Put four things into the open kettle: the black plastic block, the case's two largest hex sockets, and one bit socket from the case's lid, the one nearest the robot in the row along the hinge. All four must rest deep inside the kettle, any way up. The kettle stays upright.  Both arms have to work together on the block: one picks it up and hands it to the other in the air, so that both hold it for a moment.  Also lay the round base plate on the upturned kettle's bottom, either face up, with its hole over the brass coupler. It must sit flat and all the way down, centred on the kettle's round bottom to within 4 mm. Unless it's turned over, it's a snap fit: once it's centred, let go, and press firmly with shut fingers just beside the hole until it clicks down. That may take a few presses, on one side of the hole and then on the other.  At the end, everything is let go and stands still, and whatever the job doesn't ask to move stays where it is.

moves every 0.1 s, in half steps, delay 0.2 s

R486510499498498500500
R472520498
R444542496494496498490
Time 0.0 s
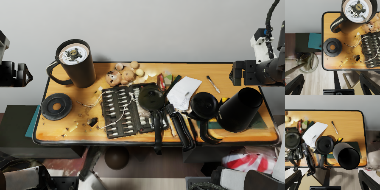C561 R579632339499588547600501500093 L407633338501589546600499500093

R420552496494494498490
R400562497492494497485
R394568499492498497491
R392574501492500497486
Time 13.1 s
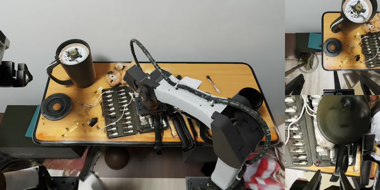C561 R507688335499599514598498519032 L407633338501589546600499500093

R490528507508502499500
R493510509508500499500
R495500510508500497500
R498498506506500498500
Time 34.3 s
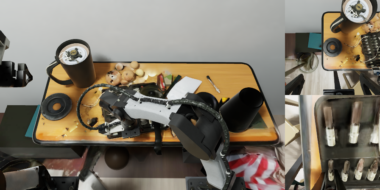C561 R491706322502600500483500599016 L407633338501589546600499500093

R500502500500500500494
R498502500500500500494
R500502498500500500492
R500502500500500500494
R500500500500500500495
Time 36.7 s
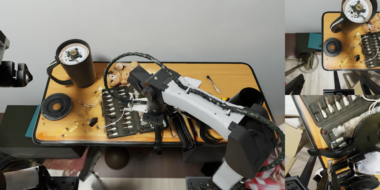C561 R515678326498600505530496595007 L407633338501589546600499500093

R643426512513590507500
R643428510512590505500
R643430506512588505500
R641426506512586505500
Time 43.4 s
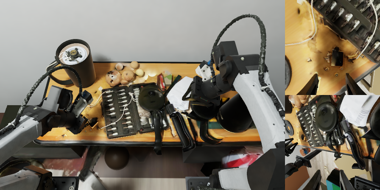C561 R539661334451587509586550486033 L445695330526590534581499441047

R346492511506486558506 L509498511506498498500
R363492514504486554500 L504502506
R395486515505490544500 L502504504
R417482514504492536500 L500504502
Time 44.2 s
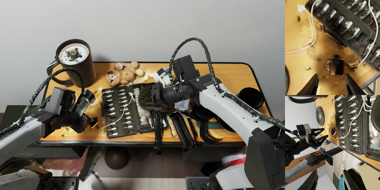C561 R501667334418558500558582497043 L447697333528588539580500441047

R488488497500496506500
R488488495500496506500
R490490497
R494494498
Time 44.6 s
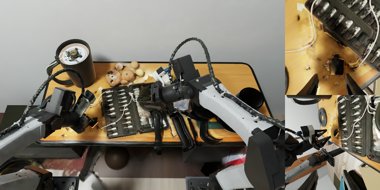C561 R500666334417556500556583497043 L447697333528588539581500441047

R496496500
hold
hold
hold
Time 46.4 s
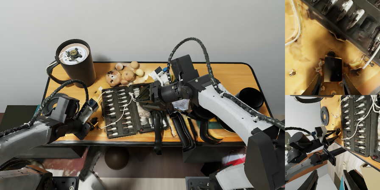C561 R499665334416554499554584498043 L448707330529588537578501437037

L504498498500502498488
L502498500500502500488
L500498500500500500494
L500498500500500500494
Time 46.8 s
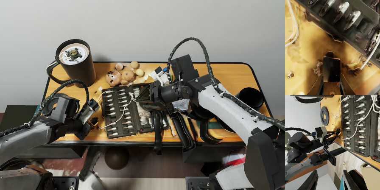C561 R499665334416554499554584498043 L449707330531588536576500435027

L500498500500500500494
L500498502500500500504
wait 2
L502486502502506496500
L504472502503512492500
L508446501507522485500
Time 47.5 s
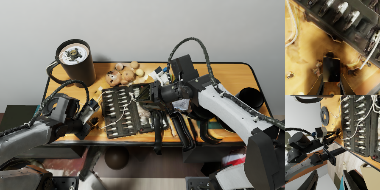C561 R499665334416554499554584498043 L449707330531588536576500435027

L514422505511530479500
L527408508514540475500
L536410502512546473500
L554420494512552471500
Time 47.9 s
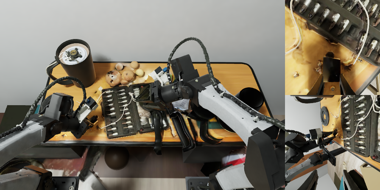C561 R499665334416554499554584498043 L450700331541584536570497428027

L570426491512556467500
L592430494513560463500
L606432499513562463500
L614434500515562461500
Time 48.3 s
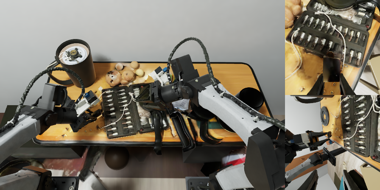C561 R499665334416554499554584498043 L457688332559575530551494414027

L617430504519560459500
L603432507519552461500
L591436508518546465500
L569446505516536471500
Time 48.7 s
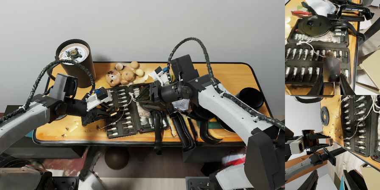C561 R499665334416554499554584498043 L473681332577562513523492403027

L552454504512530475500
L532468500509520483500
L522476500505512488500
L514482499505508492500
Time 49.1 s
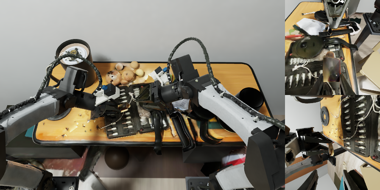C561 R499665334416554499554584498043 L482676334585552503505496400027

L512484501504506494500
L510486501504506494500
L510486501502504494500
L508488501502504496500
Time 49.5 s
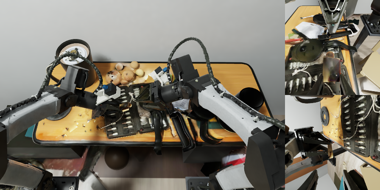C561 R499665334416554499554584498043 L483674333586550501503497400027

L504492502
L502496502
hold
L498504498
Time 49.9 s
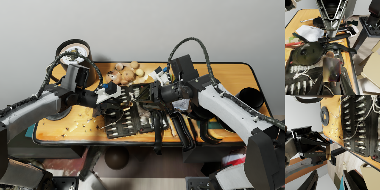C561 R499665334416554499554584498043 L485673334587548500501499400027

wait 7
R486504499
R470510500
R452520501
R446526508
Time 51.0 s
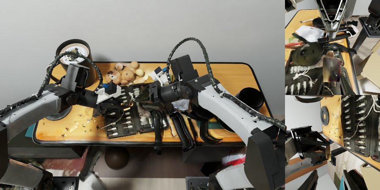C561 R498665333416554499554584498043 L485673334588548500500499400027

R451526511
R461526513502508500500
R477518512502508500500
R491514509500506500500
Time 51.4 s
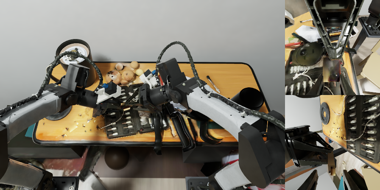C561 R489668333416555497555584499043 L485673334588548499500498400027

R501512508498506500494
R504514504498504500494
R504512504498504498488
R504512502498504498488
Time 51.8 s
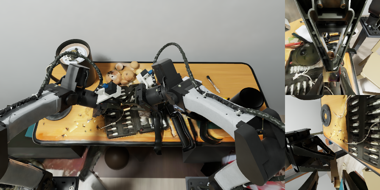C561 R487669334416554498554584500039 L485673334588548499500498400027

R506512502498504498488
R504510500498502498488
R504506500498502500488
R502502502500500500489
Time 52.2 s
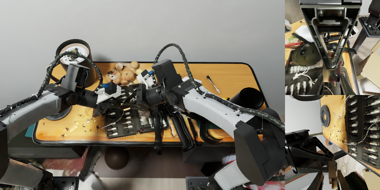C561 R487669334416555499555584499025 L485673334588548499500498400027

R502500502500500500492
R500498500500500502493
R498498500500500502495
R498498500500500500495
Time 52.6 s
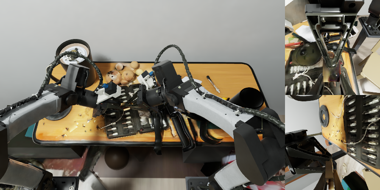C561 R487671334416555499555583498011 L485673334588548499500498400027

R500498500500500500504
hold
hold
hold
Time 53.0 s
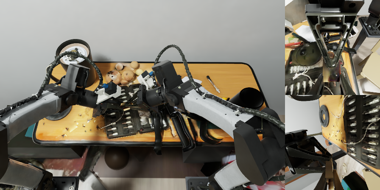C561 R487671334416555499555584498011 L485673334588548499500498400027

L500500500500500500518
L500500500500500500518
L500500500500500500512
hold
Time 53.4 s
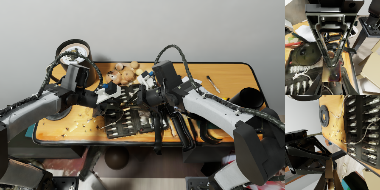C561 R487671334416555499555584498011 L485673334588548499500498400038

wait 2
R514488499 L484504499
R528480500 L468510500
R556464500502500498500 L440518500498496502500
R576444499504500498500 L420520500496492502500
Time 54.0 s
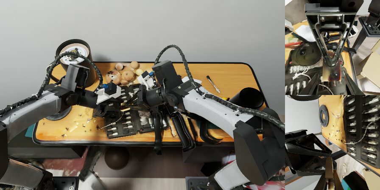C561 R487671333417555499555583497011 L485673334587548499500499400044

R598432495507502489500 L414518500491480511500
R611434488507502479500 L416510498487468517500
R629448479502506468500 L418502502486458523508
R645464476499510456500 L414506508482450529508
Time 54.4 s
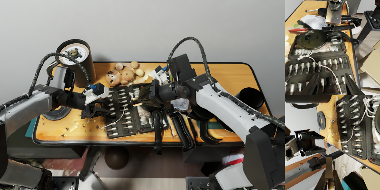C561 R498666336419558503558581494011 L473678335586552504508496400044

R656472471496514448500 L409514514476444534507
R664474469496516442500 L405524515472440536500
R666474466494516440500 L403526513472438536506
R668474464494516440500 L401522513472438536505
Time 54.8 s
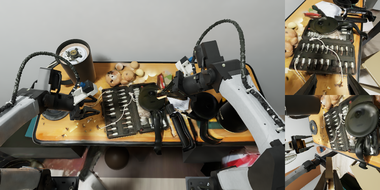C561 R522657339432572514572569490011 L459678337575563520532492406053

R668474464492514440500 L399520513474436536506
R668474464492514440500 L397518515474436536500
R662476467492514440500 L397512519477434538505
R658486469488514443500 L395504523479434538500
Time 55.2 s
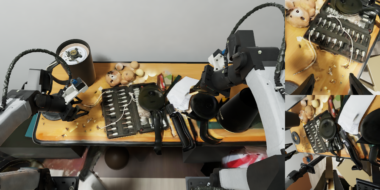C561 R549650339457587522586548480011 L446683338556578529559488420060

R650498472486514447500 L394506527483436537505
R645506476488514449500 L392514528482436535500
R627512479491512455500 L408540528484450529500
R613512484493510458500 L424558531490462523500
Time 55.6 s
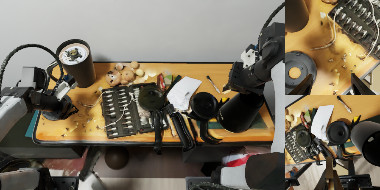C561 R573647338484595525592524469011 L432685341532589533581492442065

R590512490496506466500 L446552534497476514500
R572512495496504472500 L460544533505484510500
R544512495495500482500 L474522526507490508500
R526510494493498488500 L481506521506492506500
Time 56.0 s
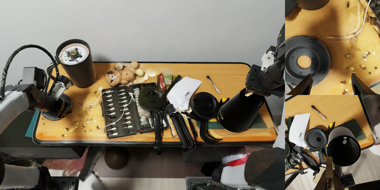C561 R590648336503597524592506462011 L423694343519594529589496456066

R514510495494498494500 L485498519506494506500
R510510493494500496500 L485498513504494504500
R508508493 L485498511504494504500
R506506494 L487498509502494504500
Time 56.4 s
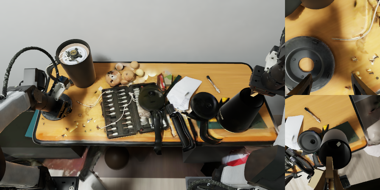C561 R593648336508597524593501462011 L422697345518594530590497456066

R504506494 L490498507502496504500
R502506494 L494500504
R502506494 L496498504
R500504496 L498498504
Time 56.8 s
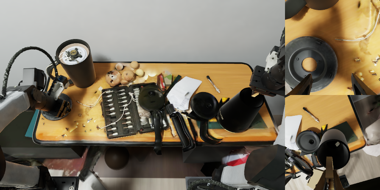C561 R594648336509597523592500462011 L420697345516594531591499458066

hold
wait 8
R504514502
R510530505
R513548511
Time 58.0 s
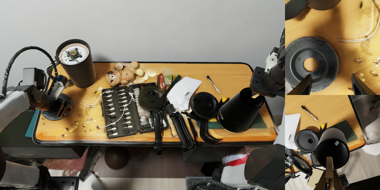C561 R594649335509597521592499462011 L420696346515594532591500459066

R515552519506500500500
R516552527510500497500
R514550531512500497500
R514540533514500495500
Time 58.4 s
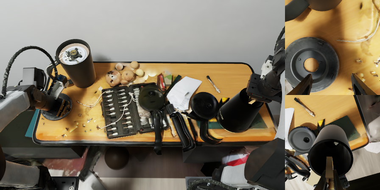C561 R595659335508598517592499461011 L420696346515593532591500459066

R514532533514500495500
R512514527512500495500
R510502523510500497500
R505496516508500497514
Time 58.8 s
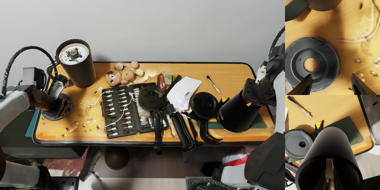C561 R596667337508598518592499461011 L420696346515593532591500459066

R505496512506500500512
R503496510506500500508
R503496508
R502496506
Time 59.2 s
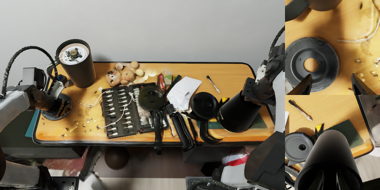C561 R597667338509598520592499461023 L420696346515593532591500459066

R502498504
hold
hold
hold
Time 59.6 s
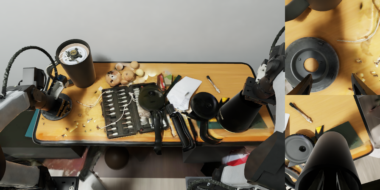C561 R597667339510597521592499461023 L420696346515593532591500459066

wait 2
R498484496 L496512504
R495468492 L491524511
R493444486 L491538513
R491420483 L493546515
R486410469504500498505 L499544510
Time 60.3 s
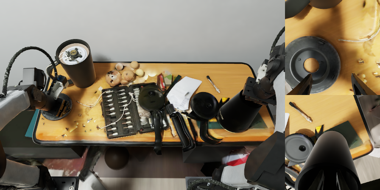C561 R597666339510597521592499461023 L419698347515594531592499460066

R479412453504500498505 L500546502
R467422428508500497519 L504534498
R460430413514498495517 L504520498
R460442409516498495520 L504512498
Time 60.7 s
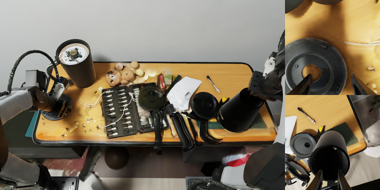C561 R596655337511597524592499461027 L418704348514594531592499460066

R462456414514498495512 L504510494
R470474436506500498512 L503512492
R479486453502500500506 L505512490
R486496473 L503510490498502498494
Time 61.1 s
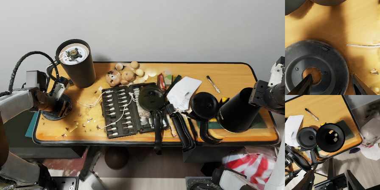C561 R590643323515592536592499461055 L418705349514593533592500460066

R491502485 L504506494498502498494
R493502492 L502504498500500500488
R496502494 L502502500500500500488
R496500494 L500502498500500500488
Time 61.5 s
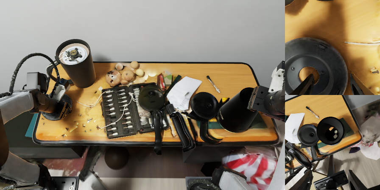C561 R589642319516592536592499461059 L418706348515594532591500459059

R496500496 L500500500500500500488
R496500496 L500500500500500500488
L500500500500500500494
L500500500500500500494
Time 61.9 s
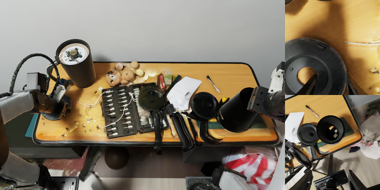C561 R589642319515592536592499461059 L418706348515593532591499459049

L500500500500500500494
L500500500500500500504
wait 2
L499484490
L497470480500498500500
L494440464500494500500
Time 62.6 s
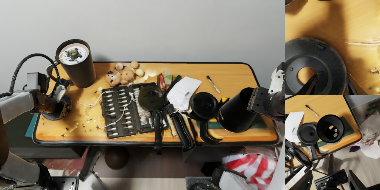C561 R588642318515592535592500461059 L418706348515593532591499459049

L491414455500494500500
L495390454500492500500
L501378456496490498500
L510362467496490498500
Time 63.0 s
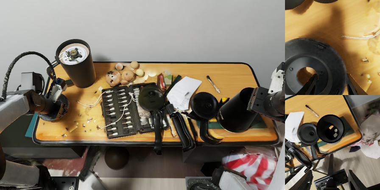C561 R588642318515592535592500461059 L418700345515593534592500460049

L516354473494488498500
L522354470492486499500
L524356468490486501500
L529366480490484501500
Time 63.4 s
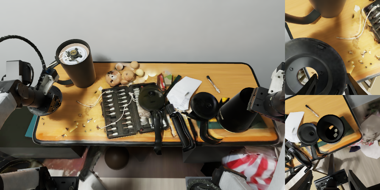C561 R588642318515592535592500461059 L418680342514592536593500463049

L530374496490482503500
L536412528488480503500
L538448552486480503500
L537480568486480503500
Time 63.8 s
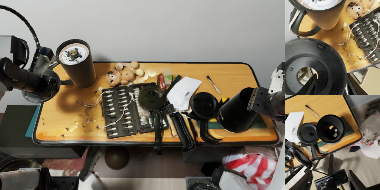C561 R588642318515592535592500461059 L424656344514591538594499466049

L536490580492480505500
L534488582498482504500
L532484582502482504500
L523482565502484504500
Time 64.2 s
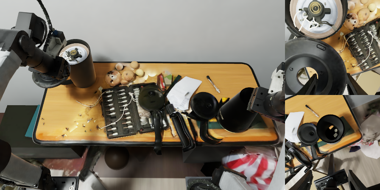C561 R588642318515592535592500461059 L433652358513594532596496472049

L515482549502486506500
L504484522502490506500
L498484506502492506500
L494484496502494506500
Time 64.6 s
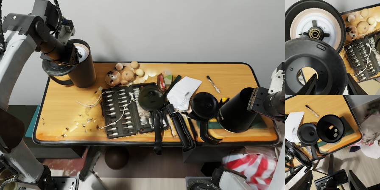C561 R588642318515592535592500461059 L438652369512594532597496476049

L494484496502494506500
L496484498502496504500
L496482498504496504500
L498484500
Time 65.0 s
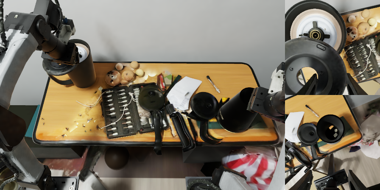C561 R588642318515592535592500461059 L438652370511594532597496477049

L498490500
L498492500
L498494500
L498494500
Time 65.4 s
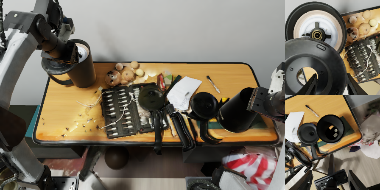C561 R588642318515592535592500461059 L438651370509594533598498479049

L500496498
L500496498
hold
hold
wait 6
